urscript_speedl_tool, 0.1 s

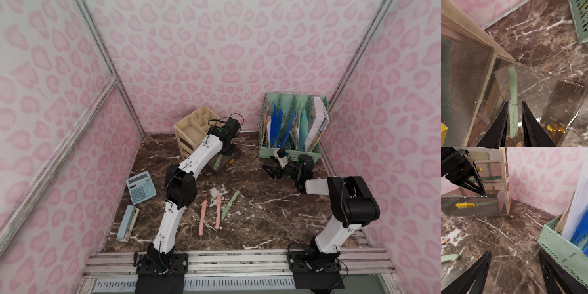R 234 766 536, -72 27 64, 67 2 74, 75. L 4 729 588, -2 89 45, 90 21 -38, 23. Camera 884, -1 77 64, 100 1 0

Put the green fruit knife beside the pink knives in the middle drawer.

speedl(in_tool([0.000, 0.000, 0.000, 0.00, 0.00, 0.00]), a=5) # right
rq_move(54) # right
speedl(in_tool([0.019, -0.011, -0.094, -0.01, 0.22, 0.02]), a=5) # left
rq_move(194) # left
